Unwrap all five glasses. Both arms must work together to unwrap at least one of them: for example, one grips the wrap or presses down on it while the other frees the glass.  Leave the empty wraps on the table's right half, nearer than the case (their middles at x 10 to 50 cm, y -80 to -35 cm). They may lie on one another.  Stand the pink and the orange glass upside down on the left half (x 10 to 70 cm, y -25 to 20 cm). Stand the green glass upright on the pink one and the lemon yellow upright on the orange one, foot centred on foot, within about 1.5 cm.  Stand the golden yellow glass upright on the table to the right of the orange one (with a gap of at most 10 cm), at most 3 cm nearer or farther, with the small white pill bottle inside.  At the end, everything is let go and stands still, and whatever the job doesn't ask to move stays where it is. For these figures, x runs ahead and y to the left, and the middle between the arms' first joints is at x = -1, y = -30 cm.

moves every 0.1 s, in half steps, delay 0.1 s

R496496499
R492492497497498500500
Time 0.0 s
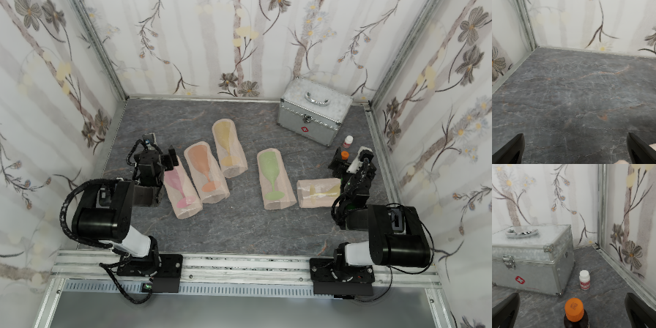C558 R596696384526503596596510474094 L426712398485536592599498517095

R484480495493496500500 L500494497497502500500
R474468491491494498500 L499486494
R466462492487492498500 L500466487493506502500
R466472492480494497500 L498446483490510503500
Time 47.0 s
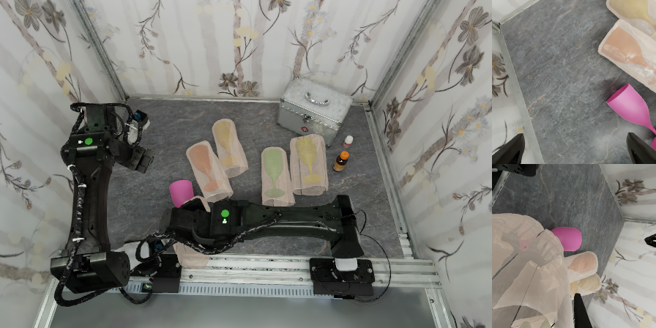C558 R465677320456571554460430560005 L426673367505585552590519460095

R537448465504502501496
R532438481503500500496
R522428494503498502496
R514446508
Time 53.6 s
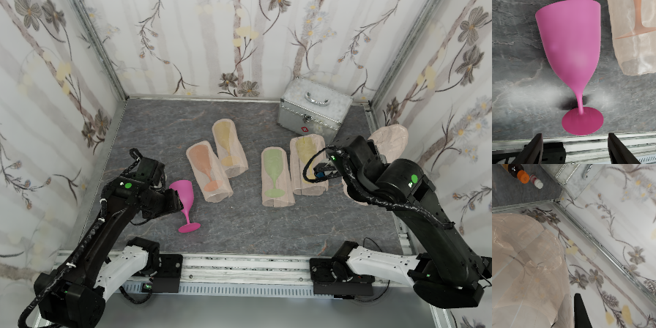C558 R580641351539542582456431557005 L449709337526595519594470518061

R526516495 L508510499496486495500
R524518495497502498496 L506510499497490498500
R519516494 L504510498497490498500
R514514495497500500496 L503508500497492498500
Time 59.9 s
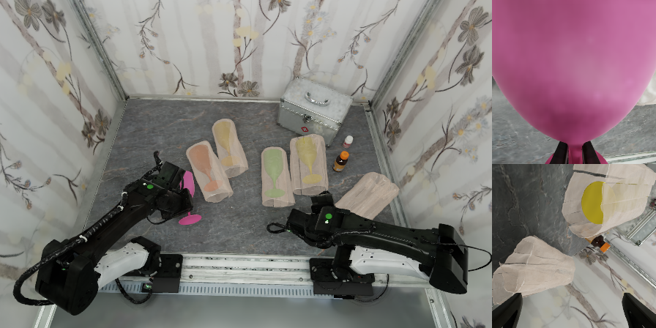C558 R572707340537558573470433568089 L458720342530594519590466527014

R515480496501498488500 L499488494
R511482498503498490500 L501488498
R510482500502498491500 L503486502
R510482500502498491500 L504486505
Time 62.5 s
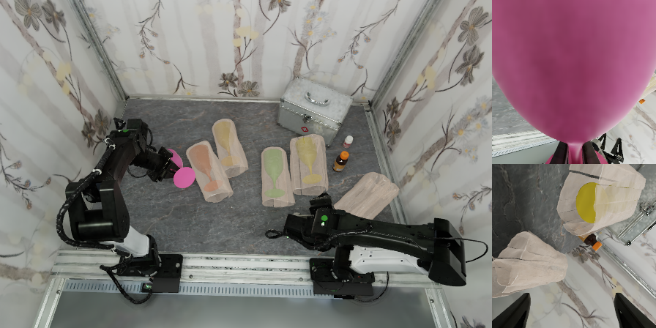C558 R569704340535554577463433564075 L452704369564576509549450571014

R421508515525488524500 L504470548475480463490
R417508517526486525500 L502472554475480463490
R410510517527484523500 L499472564473480462490
R435506513521490518500 L500480540479484469490
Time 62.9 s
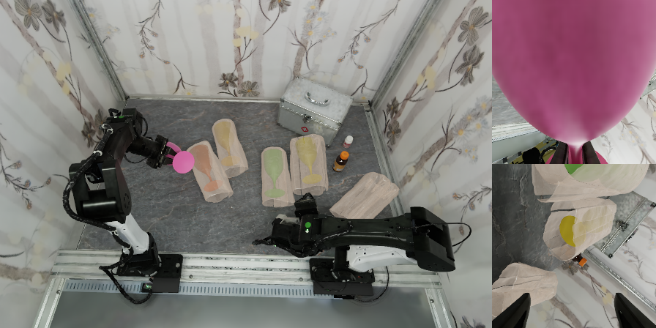C558 R556706341524548584463424554075 L451700380573568510536451579014

R438508513522490517500 L497480540477484467490
R432508514522488517500 L495478546474482465490
R430510512522486514500 L491478558473480462490
R423514512521486516500 L488482556472478461490
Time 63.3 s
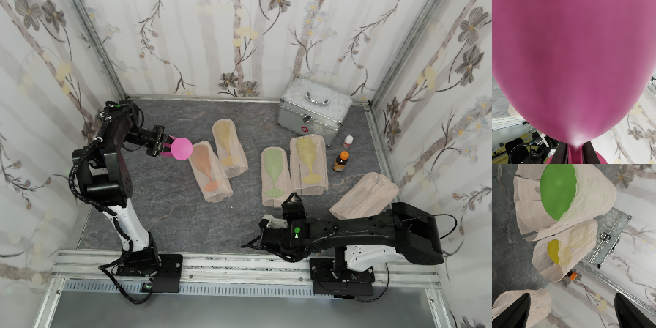C558 R546708343515543589466418545075 L449698388578562510526453584014

R418514513517486518500 L485482546470478460490
R415514513517488518500 L483482545470478460490
R410514512513488520500 L483484545470480460490
R408512513512490521500 L483486542469480459490
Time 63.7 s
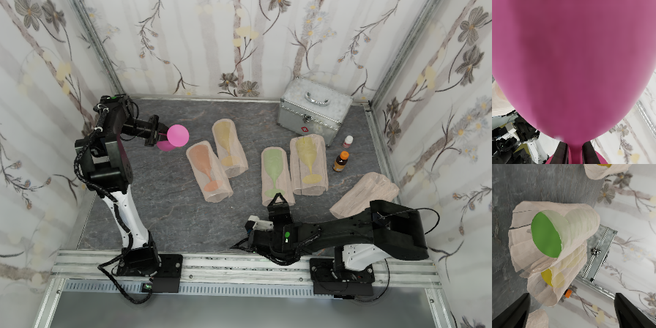C558 R532711344505537593470412536075 L445697401584552514511458590014

R400510512510490523500 L484486541469480459490
R420500510509492522500 L491486526472482464490
R418498508510492523500 L489486522472482464490
R417498510509492524500 L486486525473482462490
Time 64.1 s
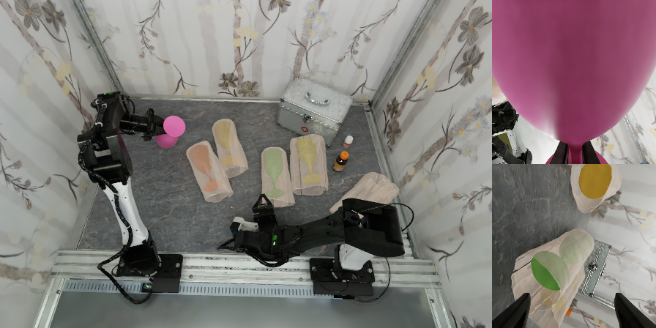C558 R520715346498534594475409532075 L442697408588544516500465594014

R403506512509492524500 L481490536472480461490
R423502509507494520500 L483494525474482465490
R420498510504490521500 L486494519472482464490
R417498510504488521500 L486492519473480462490
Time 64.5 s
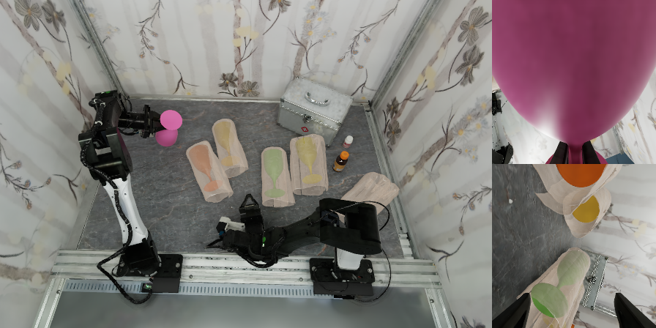C558 R508717347492531595481406529075 L439696414591536520490472596014

R405504513504484521500 L481492526473478459490
R422506511502486517500 L482496524477482465490
R428502513501484516500 L480500523478482466490
R432496514499482514500 L482500524480484467490
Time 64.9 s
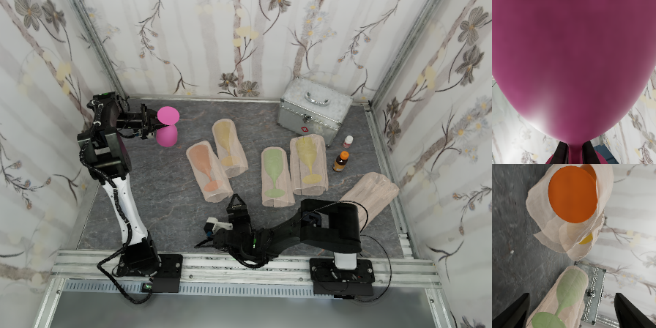C558 R497719348485528595485405526075 L437696417593529524480482596014

R432498514498482513500 L483498522480484467490
R444502515497484510500 L484500518481486468490
R454502515498486509500 L485504514482488471490
R465502513500488507500 L487500508485490474490
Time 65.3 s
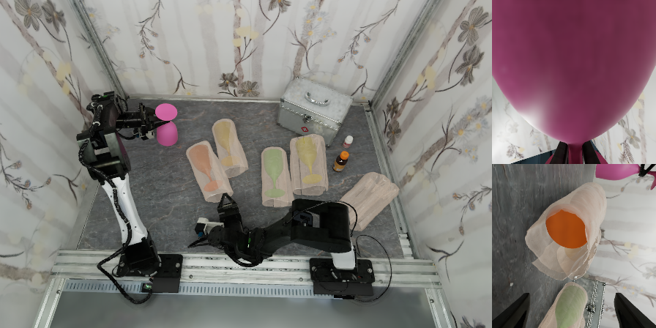C558 R488719349478528593487404526075 L435696420593524529473489596014

R469500511498490506500 L488496506488492476490
R472500511498490506500 L490496503488494476490
R472498511500492507500 L490490503491494478490
R473502512500492507500 L490490503493494477490
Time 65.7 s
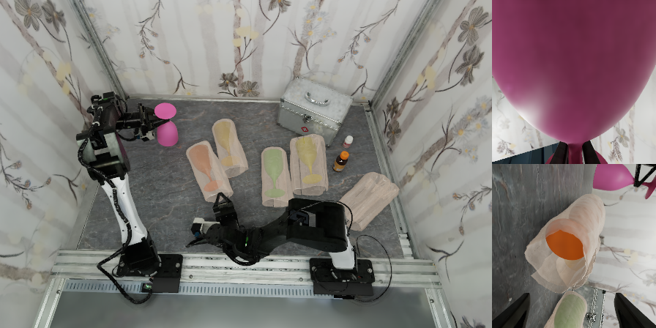C558 R485719349474529592486404526075 L434697422593522531470494595014

R473504512498492506500 L490492500491494478490
R479502512498492506500 L491486498493494480490
R483500510500494507500 L492476497499496482490
R488500509501496506500 L493470492500498483490
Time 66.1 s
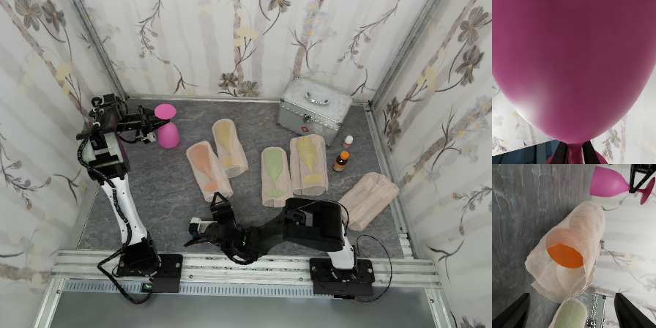C558 R482720350471529591486404526075 L434700423592520533467500594014

R491500508499496504500 L493466492504500485490
R491498508499496504500 L494466491502500487490
R491498508501496506500 L496470492501500488490
R494498508 L499474492500500490490
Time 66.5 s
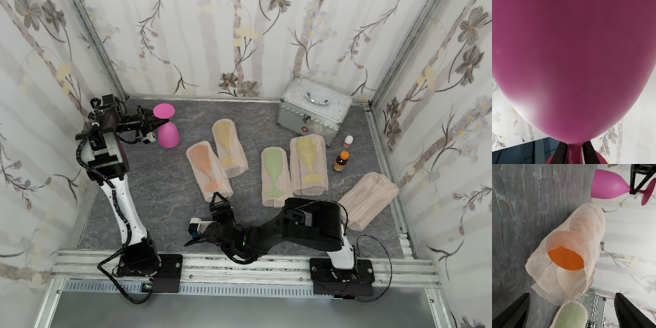C558 R481720350470529591486404526075 L433699424593517534466500594014

R495500504 L502486494499502494490
L504500495
L501508498
R503504500 L499512502
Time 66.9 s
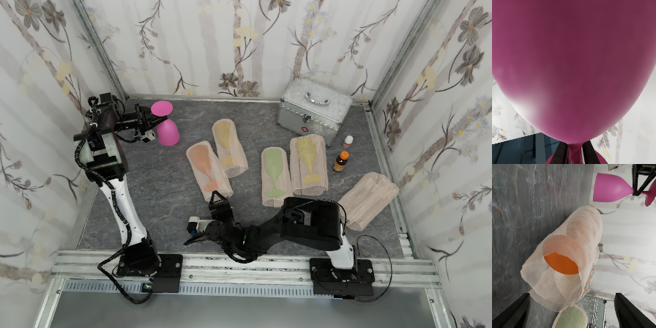C558 R480719351468528591489404525075 L433695422593513533466501594014

R504504501 L499512504
R506504499 L499514504
R506504499 L499516504
R504504501 L500518503
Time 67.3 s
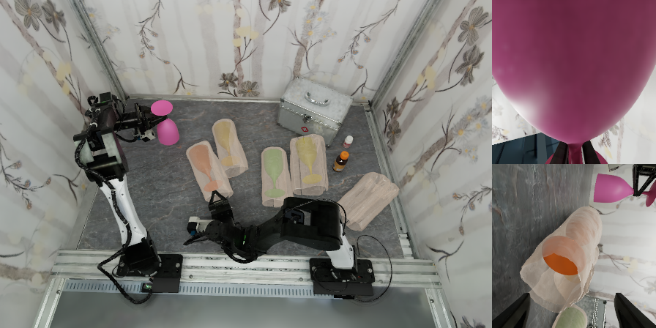C558 R480719351468528591489404525075 L433694422593513533467500594014

R504504501 L500516503
R503504500 L500510500
R503502500 L500504500
hold
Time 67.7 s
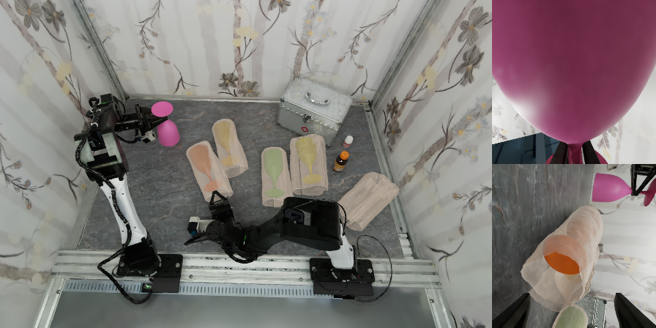C558 R480719351468528591488404525075 L433696423593513533467501594014

hold
L500510500
L500518500
R503500502 L500536500
R505500506 L500554500
R506500515 L500560500
R505498524 L500556500
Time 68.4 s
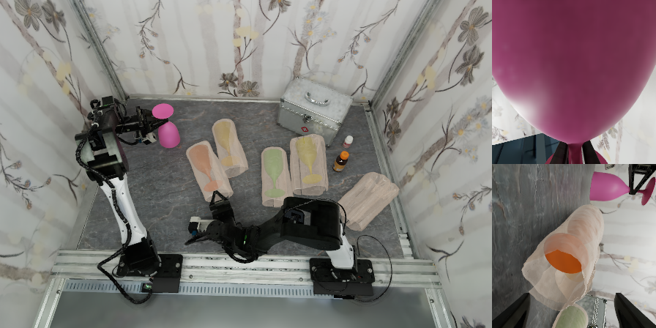C558 R481720351469528591488404525075 L433698423594513533467501594014

R494502541 L500542500
R485506554 L500530500
R473512562 L500522500
R460508565501494506500 L500518500
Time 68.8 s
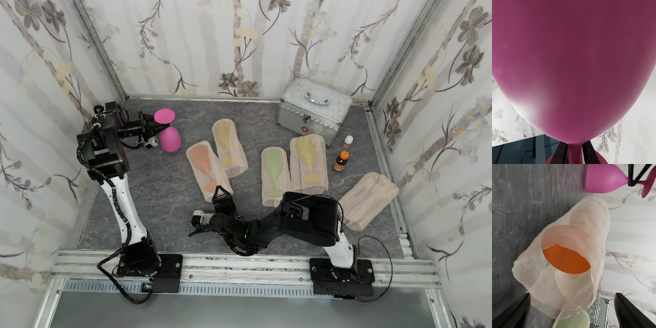C558 R483723358472530591486405527075 L433705422594513533467501594014

R457496553501492508500 L500516500
R461490538501492508500 L501514498
R468480519500492507490 L501514498497498500540
R474476505501494506490 L501512498497498500540
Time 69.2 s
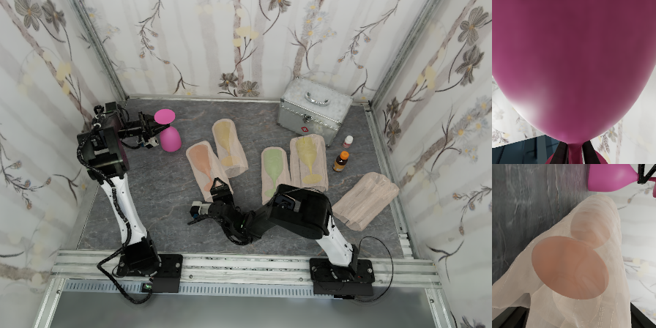C558 R480725367471530591486405527073 L433706423594513533467500594019

R480468500498494503470 L501508498497498500540
R484460501494496501475 L500492503502500501540
R487454498491494498462 L499490502503500502537
R489454494490494497474 L500490500502500501518
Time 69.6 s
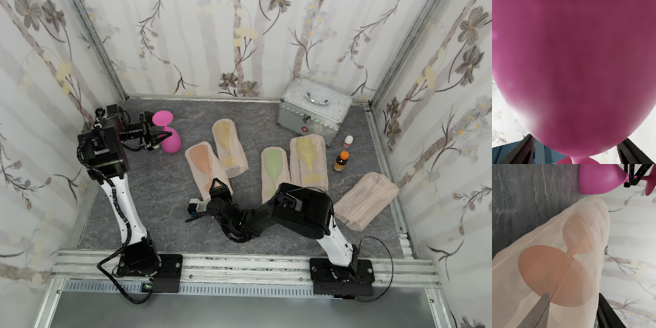C558 R479723368470530591487405527041 L433709422593513533466502594076

R490446503488496496471 L490488500502498501500
R494470505484494485481 L482486501502496501500
R492486514479490474490 L464474501502492501500
R497514518473488462500 L450464500502488501500
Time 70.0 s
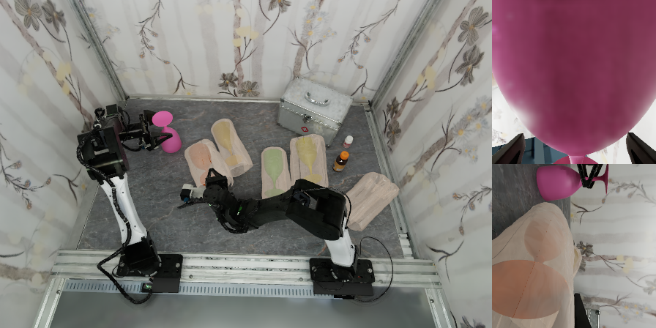C558 R475705371469524592500403525004 L433708422593513533466502594094

R502516514477490467500 L458466499502490501500
R503506512476488469500 L464444498503492502500
R504492508475486471497 L473422499502494501500
R504488498473482469497 L474402498503494502500
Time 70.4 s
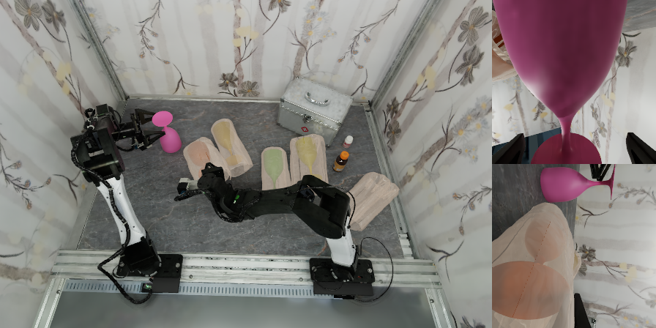C558 R473702375468533589491406532004 L426705423591513539461503592094

R508488483472478471497 L472392491503494502500
R509496474477480477497 L481420488
R508502473483484482497 L491446473503500510500
R505506476486486485497 L499468459505504516500
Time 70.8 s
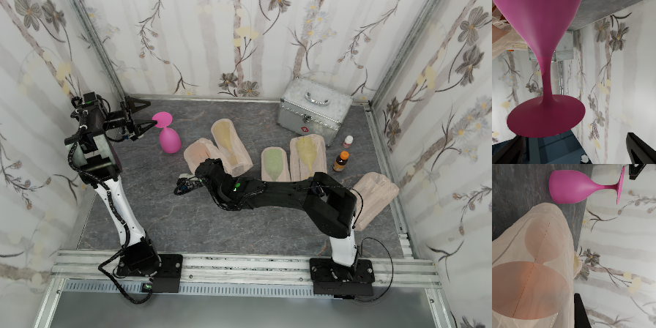C558 R473698376466543584482410539004 L422692424590513541458499591094

R504508481490488487514 L506486442511510528500
R503510482490490487507 L508506430517514538500
R504506485490492490500 L512520421517516543500
R500492490495494496500 L512516418522518544500
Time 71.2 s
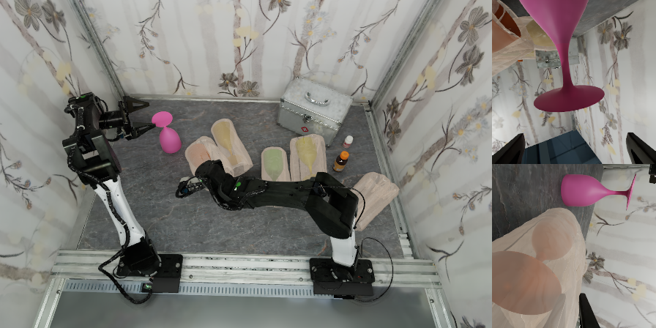C558 R473701374465549580476413542012 L422689417589522539463488592094

R498482496497496500490 L510510417525518547500
R497480498497496500490 L504508418528520546500
R496484502491496496495 L502512418528520546500
R497492510487498490500 L499514422529522547500
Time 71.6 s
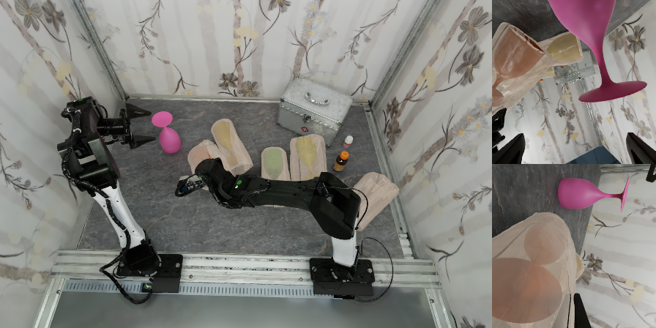C558 R473697374463548580476412542004 L425690407587535535473473593094

R493480520484500488500 L498518420529522547500
R488476526483500490500 L498516423531522549500
R485480526481500488498 L492518424533522550500
R487488523478502489498 L488518426533524550500
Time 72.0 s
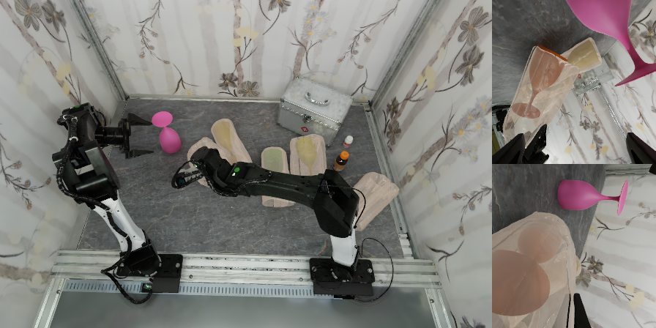C558 R471691377464555575471417548003 L426691393581549532492456589094

R490496520478502486498 L486518426533524550500
R491498518478502486498 L484520428530526550500
R494502515480502487498 L486522426530526550500
R496504512481502488498 L483522427530526550500
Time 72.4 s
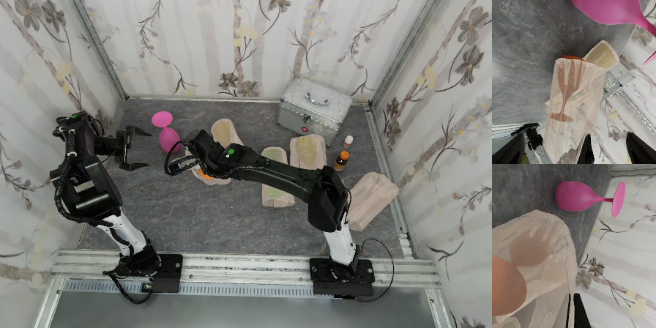C558 R468685381466563570467423554003 L426692381572562533512443582094

R505502496484502491498 L483522430530526550500
R513498482489502494498 L482522434529526552500
R522488464494502495498 L485522441527528551500
R527470451 L484524445527528551500
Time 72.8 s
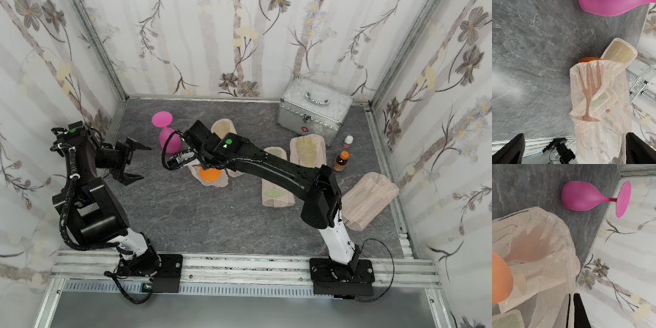C558 R469684381470570565463428559003 L426693369561572535533437571094

R538458436 L483524450525528549500
R540450420504504505498 L482524451525528549500
R530458440505504506498 L481518468520522540500
R531470443507506508498 L483516472518520536500
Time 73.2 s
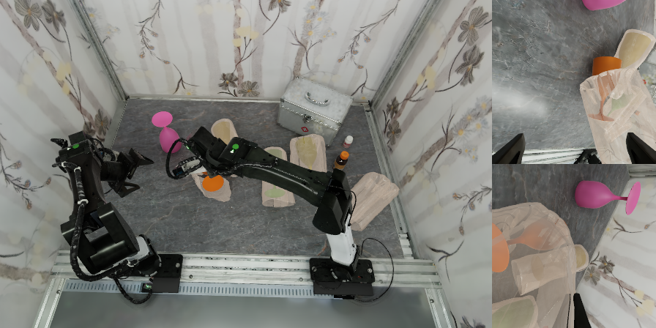C558 R475681371470572563460431561003 L426695360549579537554439558094

R534484445507508508498 L482518474518520536500
R535490444505508506498 L486518472516518535500
R530478437507506510498 L487512475518518536500
R533472437509508512498 L486510479519518537500
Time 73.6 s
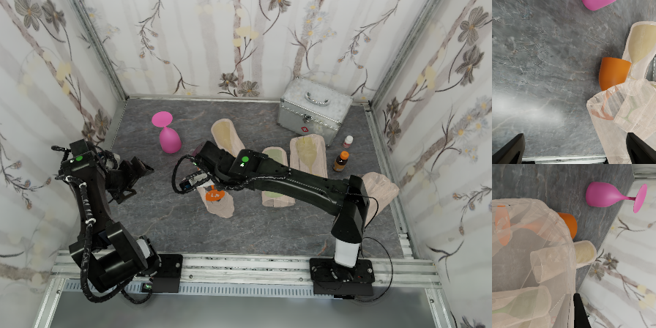C558 R481680360471573562459432561003 L425696355540582541567443548094

R533474443507508510498 L486512485518516536500
R535474441507508510498 L486510485519516537500
R539476439507508508498 L488508486518516539500
R539484445506508505498 L488506489518516536500
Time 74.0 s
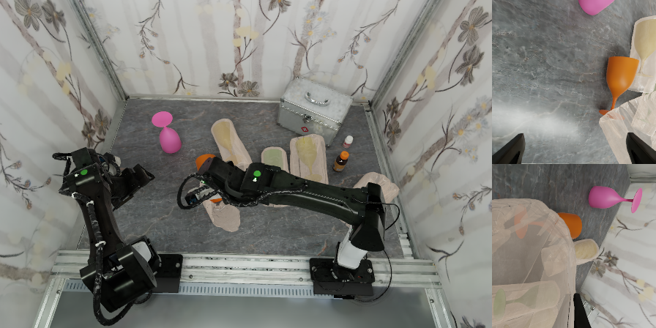C558 R486678351469571563461430560003 L425697352532583546576449540094

R533474453506508505498 L490506493516516535500
R530468467506510505498 L488508496514514531500
R525466474506508505498 L488506499513514530500
R521466479506508505498 L487504500511512526500
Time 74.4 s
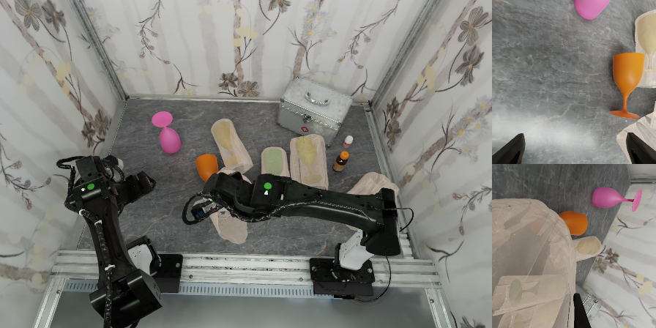C558 R491675341469571563460430559003 L425697348522583552586458531094

R518464483507508508498 L488504503510510523500
R510466490508506509498 L489504504507508518500
R506464495507506510498 L491504506508508516500
R505462496507506510498 L491502506506508515500
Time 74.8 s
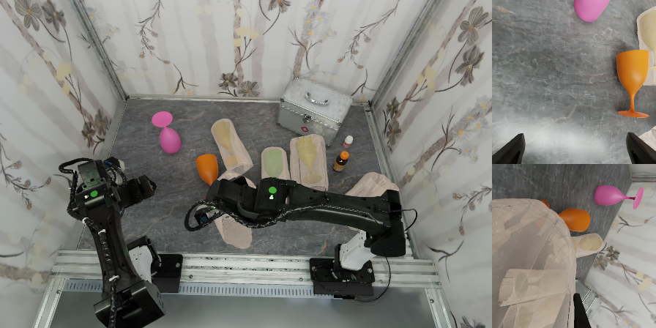C558 R494674338470571564460430559003 L425697347517582554589463527094

R502460497507506510498 L491502506508508516500
R502458494507504510498 L491502506508508516500
R504458495507504510498 L491502506506508515500
R502464497507504508498 L492502507505506514500
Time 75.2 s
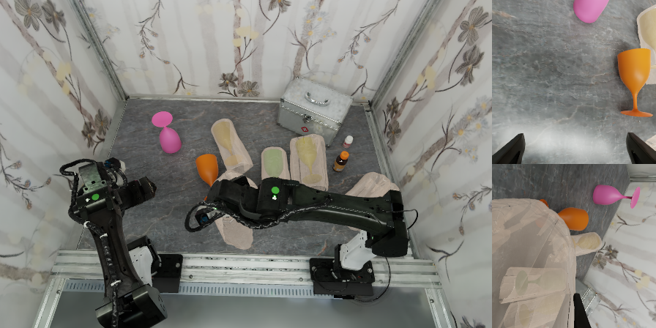C558 R495671337470571564460430559003 L425697346515582556591466525094

R502468501507506508498 L491502508504506511500
R499474502507506508498 L491502508504504511500
R499480502507506508498 L490502510506504509500
R496482502507504508498 L490502510506502509500
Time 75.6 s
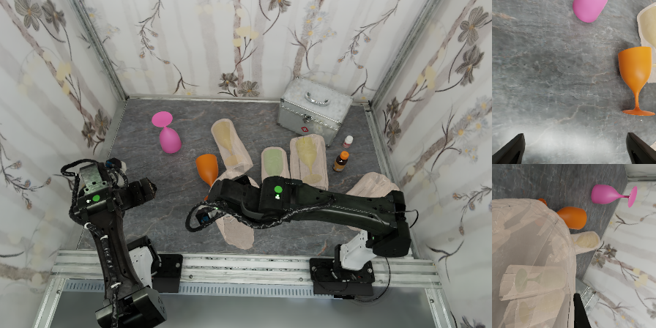C558 R495669336470570564461429559003 L425697346515582556592467524094

R496482502507504508498 L493500510504502508500
R496482502504504508498 L495498506504502505500
R496484502504502508498 L496498505
R496486502502502507498
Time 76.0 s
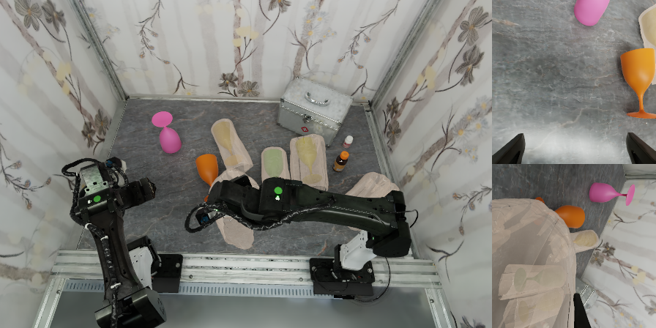C558 R495668336470569566462428558003 L424697347513581557593470522094

R496492502
R497496500
hold
hold
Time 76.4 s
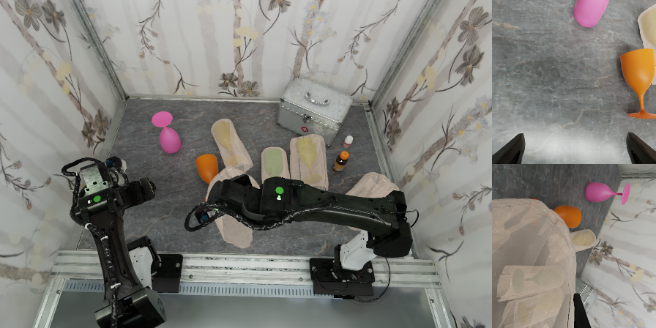C558 R495667336469568567464427558003 L424697347512581558593471521094

hold
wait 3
R513486502503502500498
R525472507507504500498
R545450514514506501498
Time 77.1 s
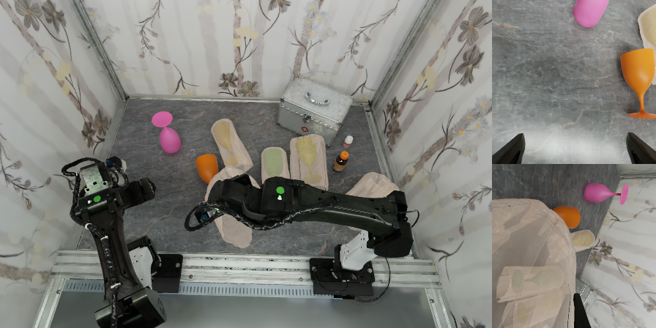C558 R495667337469567567465426558003 L424697347512581558593471521094

R560438517518508499498
R568432519521508496498
R552454517516506492498
R552460517517508490498
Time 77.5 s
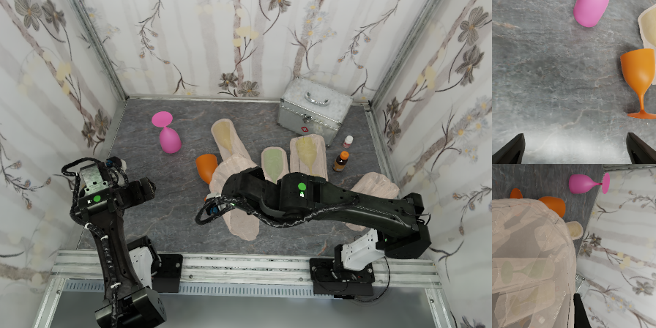C558 R502655338467560573471420553003 L424697347513581557593471521094

R556460519520510487498
R565448524521510488498
R557450521520508490498
R561446521520510490498
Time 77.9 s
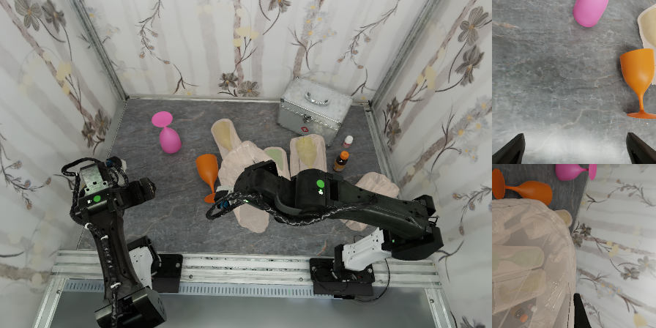C558 R508649340470554578473416548003 L424697347513581557593470521094

R563448523521512488498
R568446526521512488498
R560458523518512489498
R569462528515514486498
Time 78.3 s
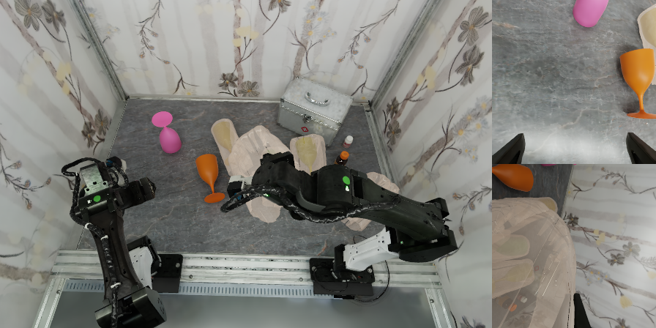C558 R517638342472545585477411540003 L424697347513581557593470521094

R575468530510516483498
R585470534509520482498
R571478526506516482498
R573494526500518480498 L510504503497500500466
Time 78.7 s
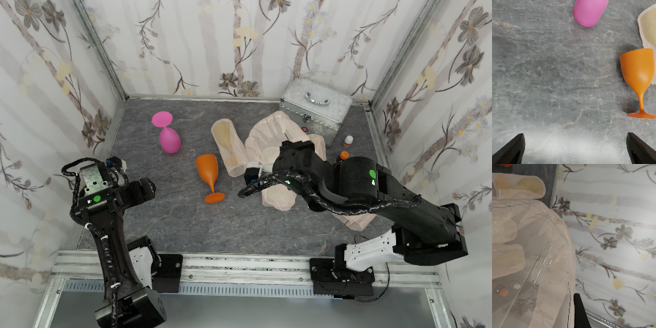C558 R528631346479540589479409536003 L424697347513581557593470521094

R578508529495522476498 L521506506493502500466
R589516535492526474498 L526508509493502500482
R573516526493520477498 L516506509494498501500
R573516523488516479498 L524508515492494501500
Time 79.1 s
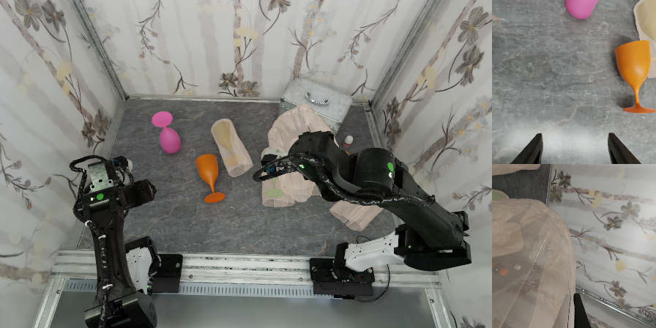C558 R540629351493541591480410539003 L428699347517583554593469518061

R573518523487516480498 L537512523489496502500
R582520527486518479498 L550516530487496500500
R563520520486512482498 L533510530492490501500
R562520517484512481498 L535508534493488502500
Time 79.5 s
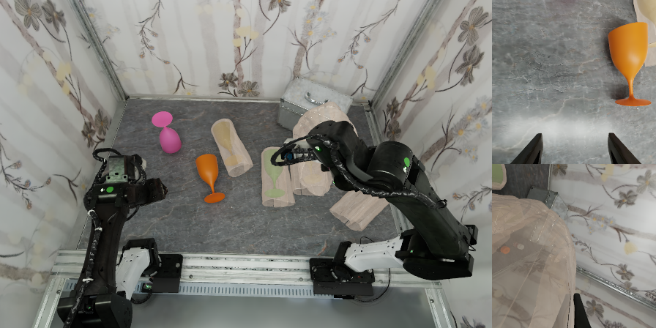C558 R554629355507544590481412544003 L437702349521587544594469516061

R564522515483514480498 L547506538492490501500
R577520518481518478498 L563508543490494500500
R562518511483514482498 L550498543496490499500
R564512505485512484498 L551492546498490499500
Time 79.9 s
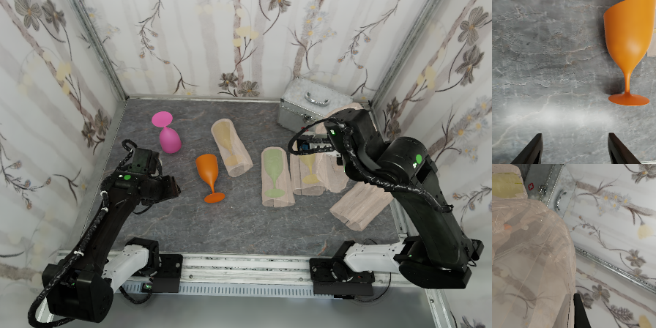C558 R566630358521547586482416551003 L446708351522592531594471518061

R569510502482514484498 L557492548498492499500
R582508502480518483498 L573494550497496498500
R564510501484514485498 L559494545500494497500
R557514501482510484498 L554494541500494497500
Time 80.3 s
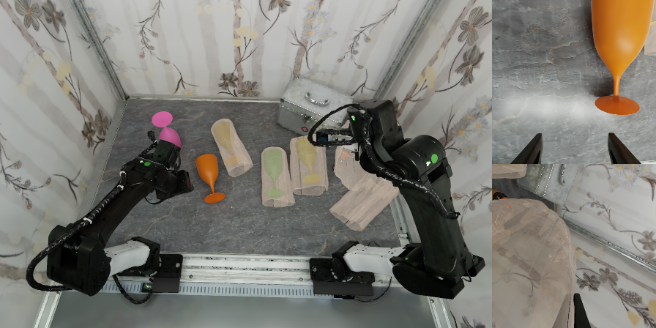C558 R580628358534548581486418555003 L456711355522595523594473520061

R553516503481508486498 L548492539500494497500
R555514504482508487498 L549494537498496496500
R542510507484504491498 L546494532500498497500
R531508509488500493498 L539490527501498496500
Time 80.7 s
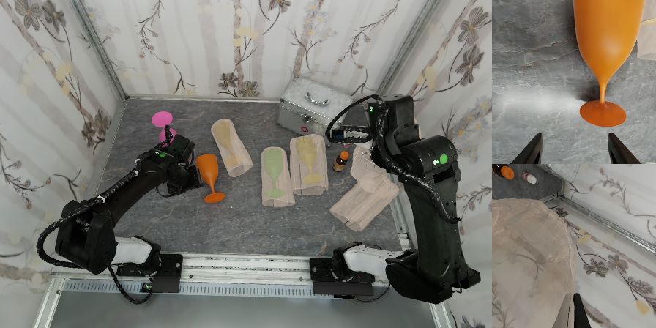C558 R590629357544551574487422561003 L462713358523596518594474523061

R520506510491498496498 L533488523
R514506511491498496498 L530488520502498497500
R512506511492498497498 L528488519
R513506512494500495498 L528490519502500497500
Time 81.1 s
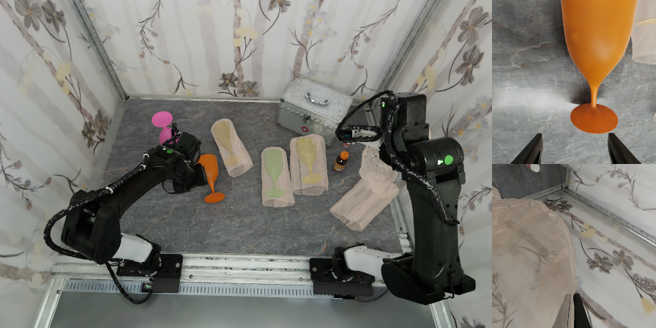C558 R595629357548552571487424564003 L466714360523596515594474523061

R515506514492502497498 L527490518
R515506514492502497498 L527490518502500497500
R515508514492502497498 L527488518502502497500
R508510516492498497498 L522486517
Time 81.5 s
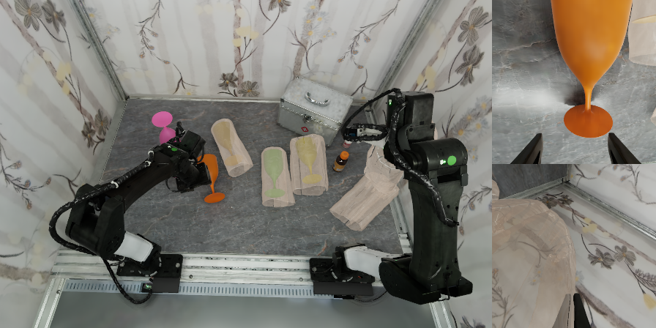C558 R598628356550551569488425565003 L469715361524596513593474524061

R501512518492496497498 L518486513
R497512518493496500498 L514486511
R497514518493496500498 L513486510
R498514516493498500498 L512486511
